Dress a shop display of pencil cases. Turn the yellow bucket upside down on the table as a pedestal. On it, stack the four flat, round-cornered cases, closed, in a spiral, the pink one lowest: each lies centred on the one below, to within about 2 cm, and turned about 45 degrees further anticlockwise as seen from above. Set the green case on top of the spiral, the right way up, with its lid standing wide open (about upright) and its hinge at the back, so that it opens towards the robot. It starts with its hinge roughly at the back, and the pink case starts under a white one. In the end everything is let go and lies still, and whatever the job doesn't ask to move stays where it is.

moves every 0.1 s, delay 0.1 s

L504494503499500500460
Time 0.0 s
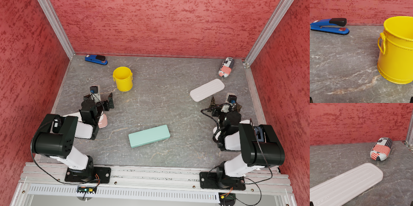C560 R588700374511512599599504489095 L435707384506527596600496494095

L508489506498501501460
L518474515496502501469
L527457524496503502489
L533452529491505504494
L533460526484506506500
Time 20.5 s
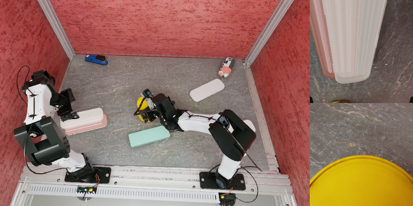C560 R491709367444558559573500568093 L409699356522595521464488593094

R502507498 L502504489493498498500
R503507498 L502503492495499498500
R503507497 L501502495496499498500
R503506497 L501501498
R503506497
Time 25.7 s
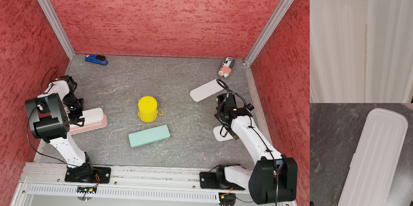C560 R598709340546586523547499412094 L408724355504599488473513595094

R526509512506522500500
R517503515507516499500
R510495515509509498500
R507490515508506498500
R506488513508503497500
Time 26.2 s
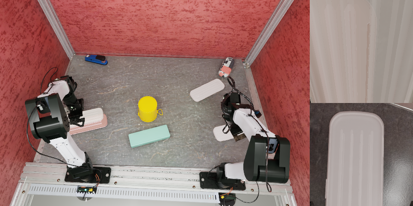C560 R605717339548588508525496403094 L408724355504599487472514595094

R506488512507502497500
R506489511506502497500
R506489510506502497500
R506490509505501497500
R504492507504501498500
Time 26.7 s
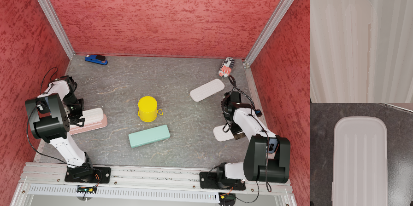C560 R606715341549587511523499403094 L408724355504599487472514595094

R503495504
R501496502
R500498500
hold
hold
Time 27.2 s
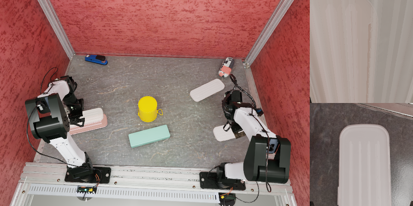C560 R607714342550586512522501402094 L408724355504599487472514595094

hold
hold
hold
L500499501500501500468
L500499501500501500468
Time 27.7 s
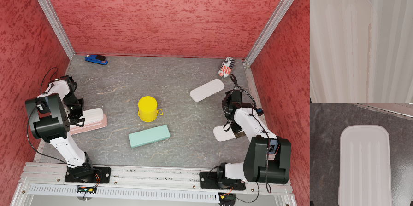C560 R607714343550585513522502402094 L408724355504599487472514595087

L500499501500500500482
L499499501500500500487
L499499501500500500487
L499499501500500500487
L499496502
L499492503
L498484505
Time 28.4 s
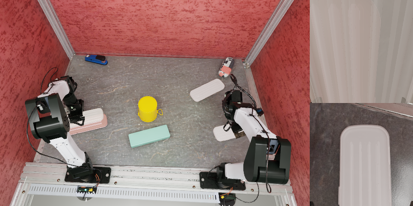C560 R607714343550585513522502402094 L408724354505599486472515595076

L498476508
L496473518504500501490
L495474527505500502490
L495486538507500502490
L495500546507500502490
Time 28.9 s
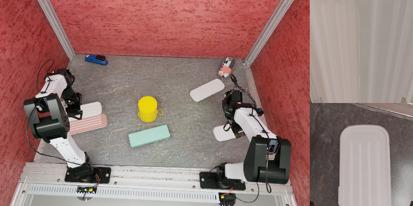C560 R607714342550585513522502402094 L407715361503600491473509596076

L495517542505500502490
L495525539505500502490
L495527533506499502490
L494526530507499502490
L494526524506499502490
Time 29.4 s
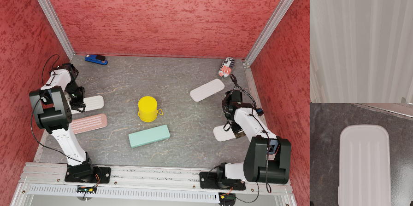C560 R607714342550585513522502402094 L407721373502600495474506596076

L495526518505499502490
L497523512503499501490
L498520507
L499514505
L499511504
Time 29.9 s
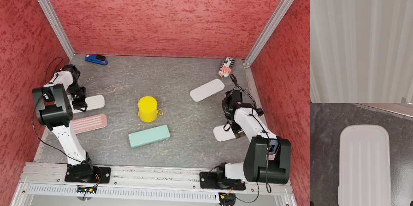C560 R607714342550585513522502402094 L406727377501600499474502596076

L499509503
L499509503
L500509502
L500509502
L500508501
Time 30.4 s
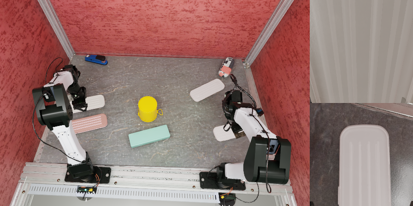C560 R607714342550585513522502402094 L406728378501600499473501596076

L499505501
L499502501
hold
hold
L500501501501500500520
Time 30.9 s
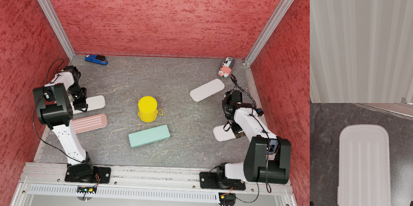C560 R607714342550586513522502402094 L406729378501600499473501596076

L499501501501500500520
L500500500501500500515
L500500499
hold
hold
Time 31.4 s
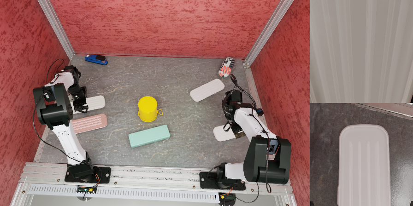C560 R607714342550586513522502402094 L405730378501600500473500596094

L500497498
L500494498
L500486498
L500478498
L500468498
L500458499
L498450496501500504500
L498446489501501507500
L497449471499500511500
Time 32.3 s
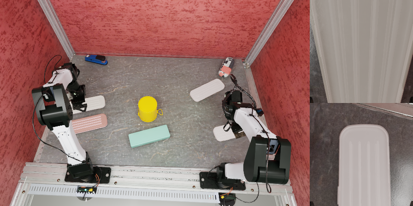C560 R607714342550586513522502402094 L406723377500600498473502596094

L496454457498501515500
L497466445496500517500
L497477439495500518500
L498487448495500517500
L498493457496500516500
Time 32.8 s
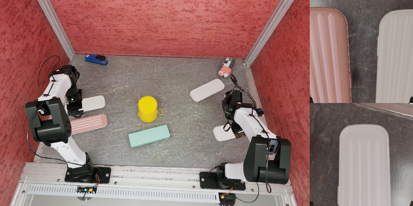C560 R607714342550586513522502402094 L406712360485599495474501597094

L497495474497500514500
L497495484499499512500
L495493495501499509500
L495491498503499506500
L495489501503499505500
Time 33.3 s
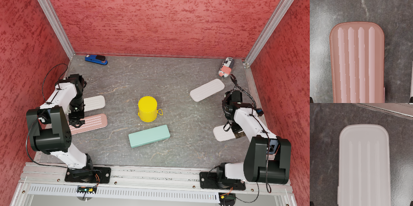C560 R607714342550586513522502402094 L406714349473596489474504597094

L496489501503500504500
L496489501503500503500
L497490501503500503500
L497491501502500502500
L498494501
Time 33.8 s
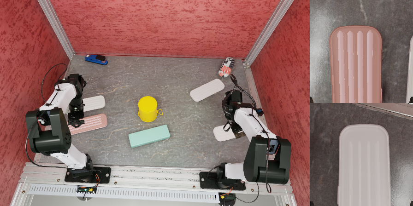C560 R607714342550586513522502402094 L406712350471595491474501596094

L499497500
L500497501
L500498501
L500498502
hold
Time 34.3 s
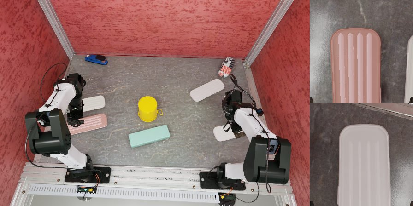C560 R607714342550586513522502402094 L405711350470595491474501596094

hold
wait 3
L504505500
L508509500
L515518499
L520527498
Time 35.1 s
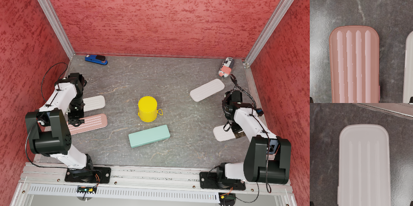C560 R607714342550586513522502402094 L407711350470595492474500597094

L516526496
L511527497
L507527499501497499500
L507529498500497499500
L506524498
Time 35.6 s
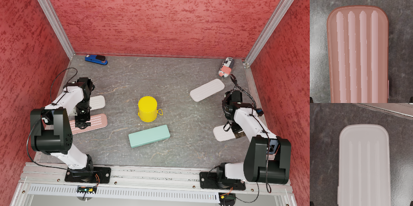C560 R607714342550586513522502402094 L411718349469595492475500597094

L504522499
L503520499
L503520497
L503520497
L503519496
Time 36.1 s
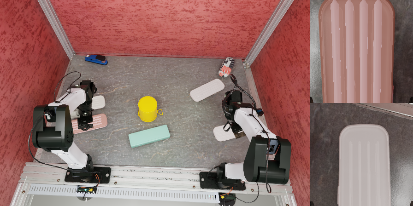C560 R607714342550586513522502402094 L412723350469595493473499596094

L503519496
L503518495
L503515495
L503513495
L503511495
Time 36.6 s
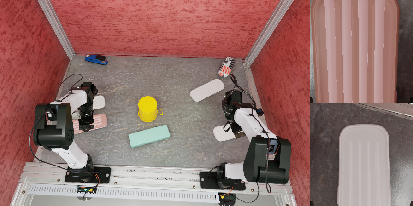C560 R607714342550586513522502402094 L412726350469595493473498596094

L503510494
L503510493498500498500
L503510493497500498500
L503509494498500498500
L502505498
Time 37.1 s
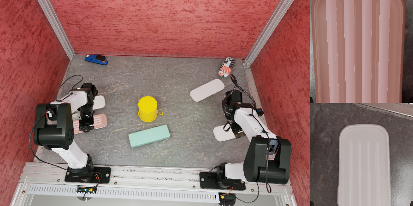C560 R607714342550586513522502402094 L412728349469595492473499596094

L501502499
hold
hold
hold
hold
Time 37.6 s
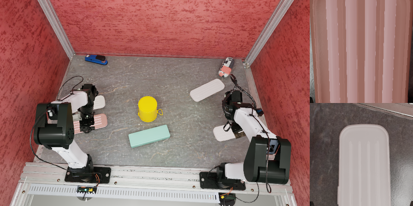C560 R607714342550586513522502402094 L413729349471595492473500596094

L500499500500500500468
L500499500500500500468
L500499500500500500483
L499499500500500500488
L499499500500500500488
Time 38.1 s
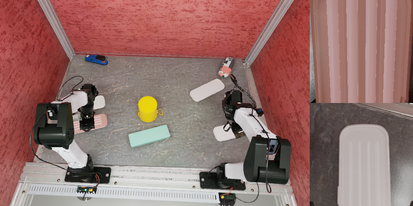C560 R607714342550586513522502402094 L413729349471595492473500596076

L500499500500500500488
L500496500
L500492500
L500481500
L501470501
L505459505501504500490
L509453507502507499490
L519453507501515498490
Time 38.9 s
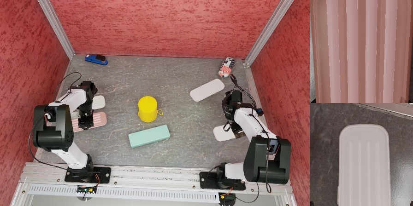C560 R607714342550586513522502402094 L414722350471595492474500597076

L528454507500521497490
L540454509500528497490
L548452512501531497490
L556453513502533497490
L560455514502533497490
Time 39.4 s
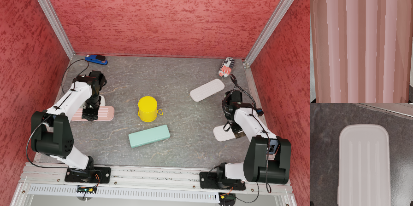C560 R607714342550586513522502402094 L428705355474596504505498600076

L563461513502533498490
L564466514502531499490
L566476514500530500490
L568482515500529501490
L569487515500528502490
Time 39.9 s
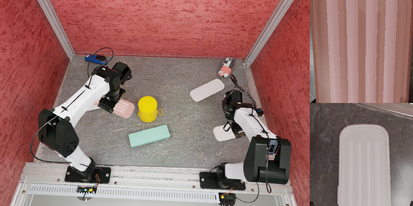C560 R607714342550586513522502402094 L456691360482597518546492588076

L570489515501527502490
L565495515501525504490
L560500514501523505490
L548505512500520507490
L538509512500518508490
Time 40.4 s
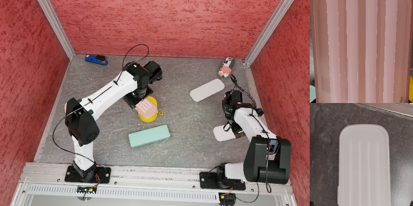C560 R607714342550586513522502402094 L484690364487597522574494567076

L523508509501514508490
L513506508501510507490
L505502506502506505490
L503498507503504503490
L501497506503502502490
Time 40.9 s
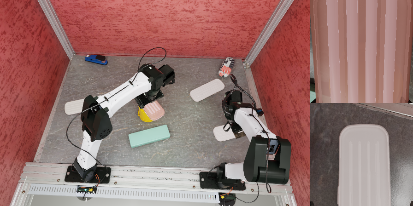C560 R607714342550586513522502402094 L493694365485596522583500556076

L502497506503502502490
L502497506503501502490
L502497506503501502490
L502498505503501501490
L501500502
